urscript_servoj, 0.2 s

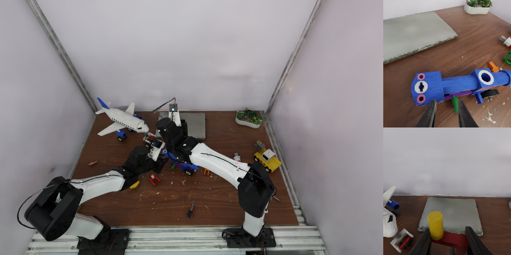R joints 50 103 88 -10 45 19, 416 10 293, 96 4 -29, 4 -100 1, 42. L joints -32 84 35 18 9 -3, 330 69 111, 64 -57 -51, -60 -79 13, 29. Camera -120 -53 896, 63 -1 -78, -1 -100 1
servoj([0.8652, 1.7992, 1.5339, -0.1800, 0.7830, 0.3254]) # right
rq_move(142) # right
servoj([-0.5628, 1.4746, 0.6081, 0.3105, 0.1535, -0.0608]) # left
rq_move(177) # left

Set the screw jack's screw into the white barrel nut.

servoj([0.9376, 1.6947, 1.2628, 0.2970, 0.9103, 0.1597]) # right
rq_move(181) # right
rq_move(176) # left
